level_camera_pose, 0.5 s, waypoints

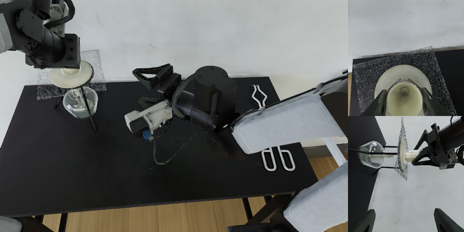R -57 400 389, -83 12 54, -9 -99 9, 81. L -237 387 464, -3 78 62, 100 1 3, 49. Camera 573, 3 79 61, 100 -4 0
R486600347417512554491401509081 L441597366497578562600501503049

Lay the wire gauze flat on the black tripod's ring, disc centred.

R486600347417512554491401509082 L441597366497578563600501503078
